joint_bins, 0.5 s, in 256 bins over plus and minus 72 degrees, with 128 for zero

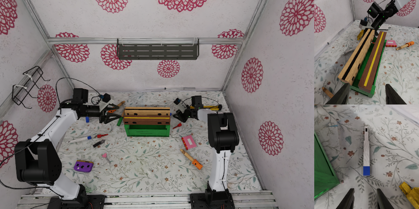R joints 3 123 76 -7 -37 -38, 492 -177 47, 45 62 -64, 81 -59 0, 35. L joints 0 95 75 -38 61 53, 373 151 236, 26 -87 -42, -96 -28 -1, 57. Camera -117 -51 881, 64 0 -77, -1 -100 -1

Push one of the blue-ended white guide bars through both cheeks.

131 135 133 131 130 131 93 128 128 128 128 128 128 160
